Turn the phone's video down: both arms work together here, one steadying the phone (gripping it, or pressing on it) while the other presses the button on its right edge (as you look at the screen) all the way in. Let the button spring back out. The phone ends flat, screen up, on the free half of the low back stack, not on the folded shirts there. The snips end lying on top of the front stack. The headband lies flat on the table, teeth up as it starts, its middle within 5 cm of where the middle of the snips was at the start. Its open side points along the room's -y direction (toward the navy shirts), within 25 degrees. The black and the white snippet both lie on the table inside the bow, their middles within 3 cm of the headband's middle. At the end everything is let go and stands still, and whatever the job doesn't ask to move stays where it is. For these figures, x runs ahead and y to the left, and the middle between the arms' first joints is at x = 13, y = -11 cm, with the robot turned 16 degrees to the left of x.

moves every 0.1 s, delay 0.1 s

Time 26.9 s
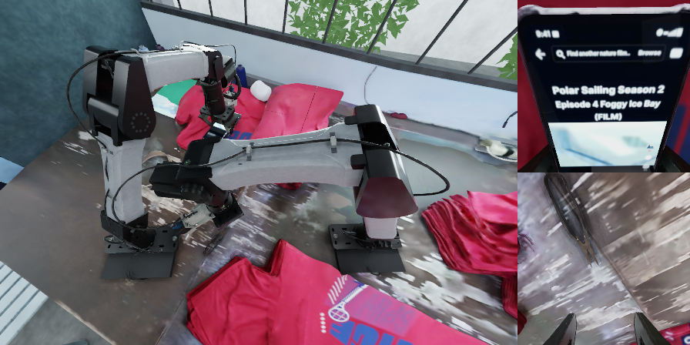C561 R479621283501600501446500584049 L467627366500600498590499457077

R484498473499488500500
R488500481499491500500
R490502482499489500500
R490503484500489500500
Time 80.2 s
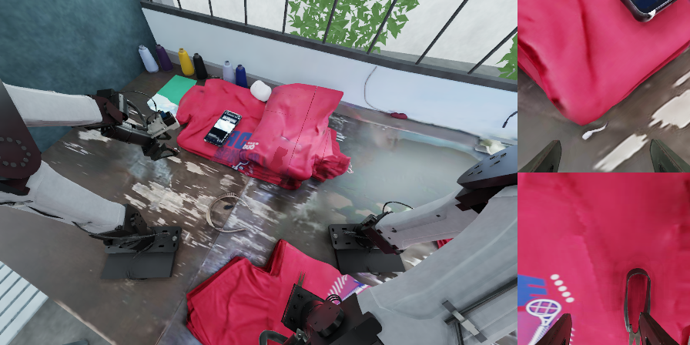C561 R528620230507600497411507546057 L426629348547583531548505413076

R506505503 L501514489495499496500
R505494504 L501511492496499497500
R504483505 L501506496
R501483502 L501502498
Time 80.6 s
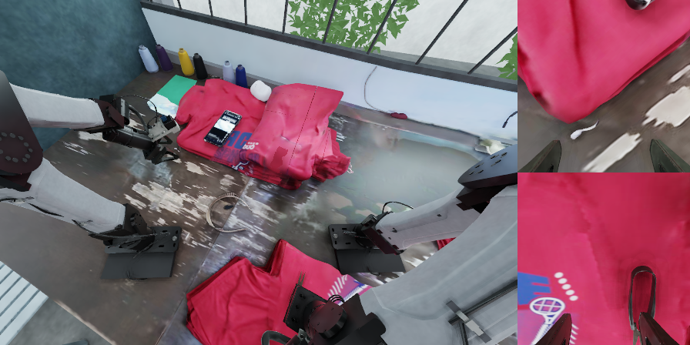C561 R529619230508600498412508546057 L426632345549583528549501413076

R495481498499502502500 L500501499
R497483500
R498483501
R497485501
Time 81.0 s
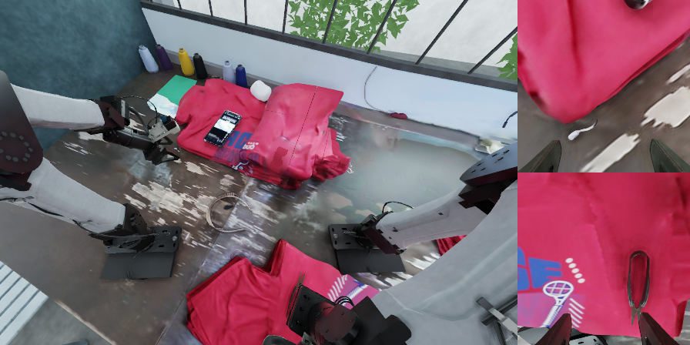C561 R529613230508600498412508547057 L426632345549583528549500413076

R497488501
R497491501
R498492501
R498492502
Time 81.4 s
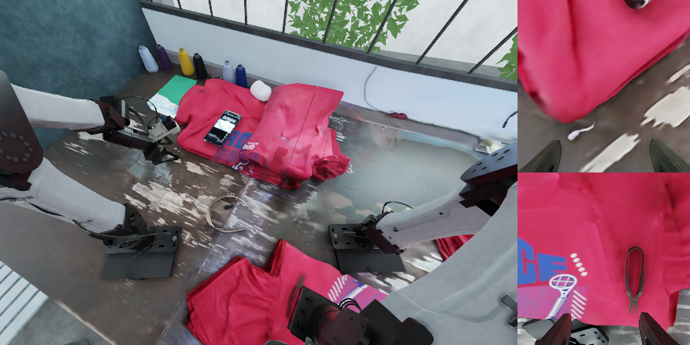C561 R529609230508600498412508547057 L426632345549583528549500413076

R498491502
R497493502
R497496501
R498498502
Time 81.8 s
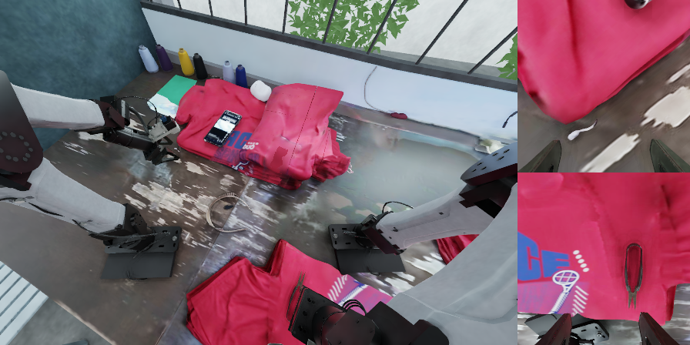C561 R529606230508600498412508547057 L426632345549583528549500413076

R499500502
R498500502
R498500502
R498500502
hold
L500507502
L501513503
L502517501
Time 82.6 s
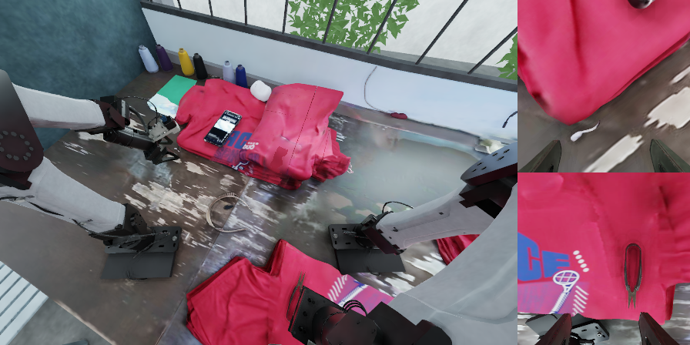C561 R529606230507600497412508547057 L426633346549582529549501413076

L503517497
L503513498
L504510498
L504506498
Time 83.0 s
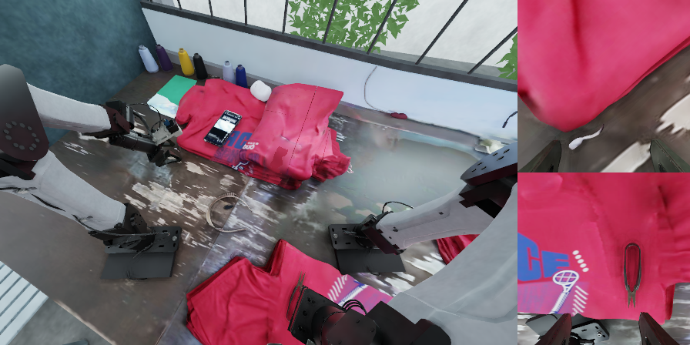C561 R529606230507600497412508547057 L426638347549582529549501413076

L504503497
L503502498
L503502498
L503502498
L503501498
L502501498
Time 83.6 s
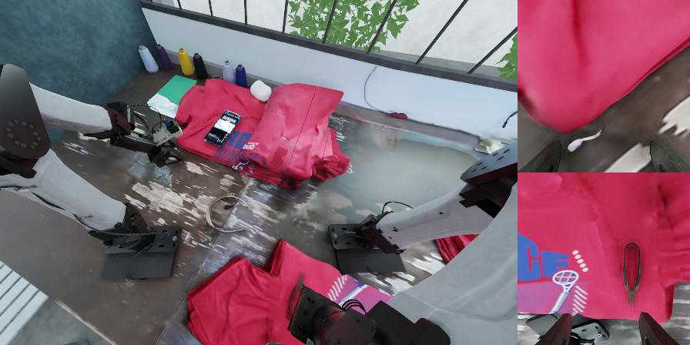C561 R529606230507600497412508547057 L426638347549582529549501413076

L502501498
L502501499
hold
hold
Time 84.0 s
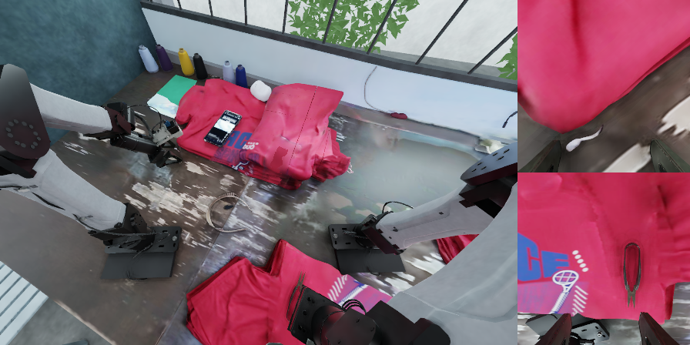C561 R529606230507600497412508548057 L426639346549582528550500413076

L501501499500500500493
L500501499500500500493
L500500499500500500492
L500500499499500500495
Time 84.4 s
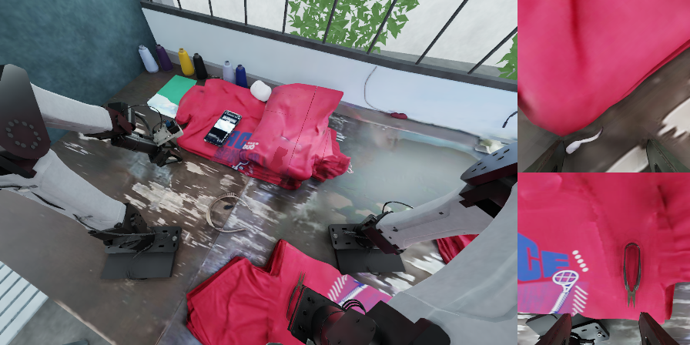C561 R529606230507600497412508548057 L426639347549582529550501413069

L500500499499500500489
L500500499499500500491
L500500499500500500486
L500500500500500500489
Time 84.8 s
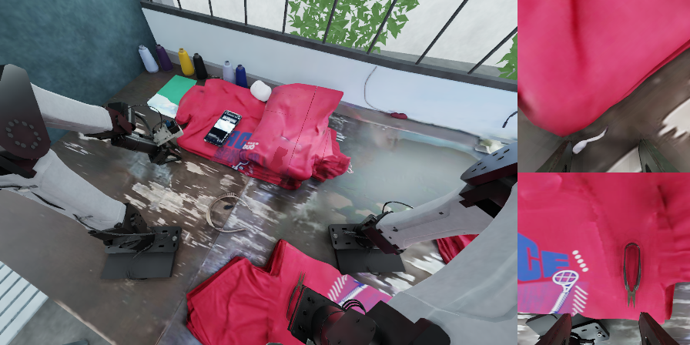C561 R529606230507600497412508548057 L426639347549582529550501413054

L500500499500500500485
L500500499500500500489
L500500499500500500485
L499500500500500500489
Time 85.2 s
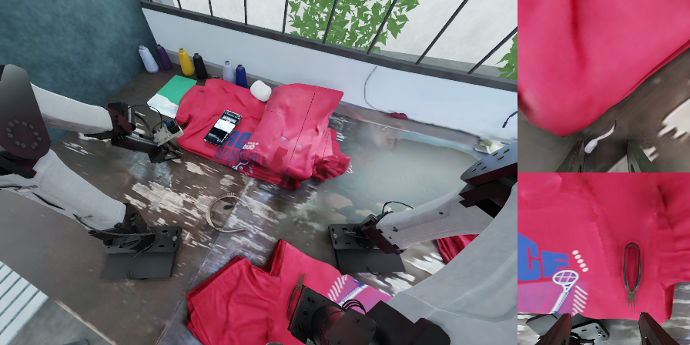C561 R529606230507600497412508548057 L426639347549582529550501413034

L499500500500500500492
hold
hold
hold
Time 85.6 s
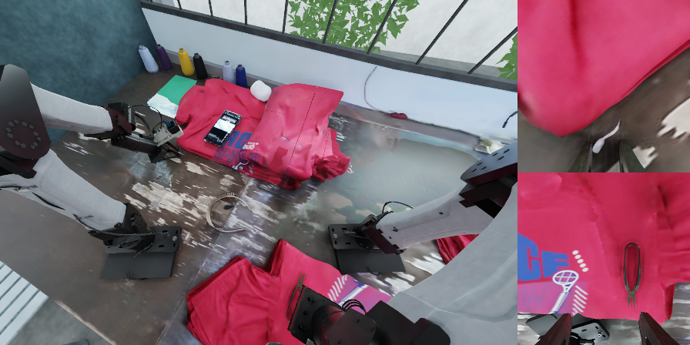C561 R529606230507600497412508548057 L426639347549582529550501413024

L498494498
L497489495
L496477492
L493466493503500502500
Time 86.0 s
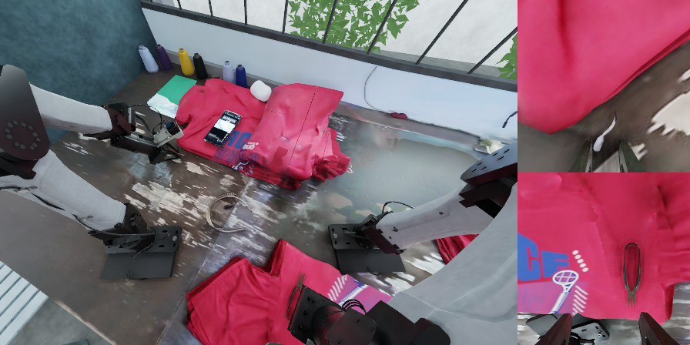C561 R529606230507600497412508548057 L427638344550583525550496413024

L491469503507500502500
L491476512510500503500
L492485514508500502500
L493486513508500502500
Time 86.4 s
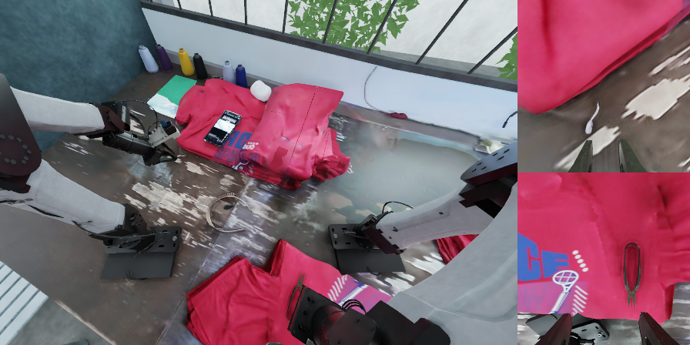C561 R529606230507600497412508548057 L427634339550583523550493414024

L493485513508500502500
L493486513508500502500
L494487512507501501500
L496491509505501501500
